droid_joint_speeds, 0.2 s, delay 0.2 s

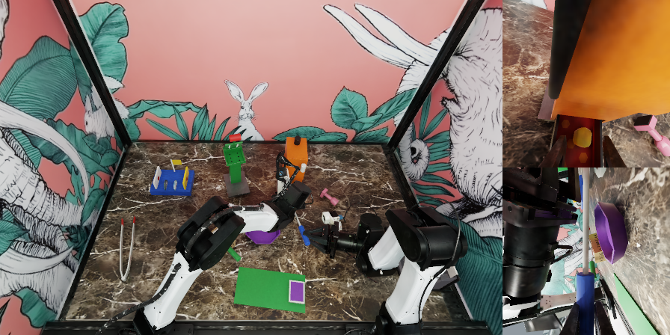R joints 4 109 17 72 -70 85, 266 -122 86, 25 96 -13, -26 -6 -96, 15. L joints -48 130 86 8 -28 -44, 441 -90 68, 81 -24 -54, -4 -93 35, 35. Camera -129 65 887, 64 -1 -77, 0 -100 2

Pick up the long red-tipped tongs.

[0.00, 0.00, 0.00, 0.00, 0.00, 0.00, 1.00, -0.13, -0.67, -0.49, -0.15, -0.13, -0.08, 0.61]
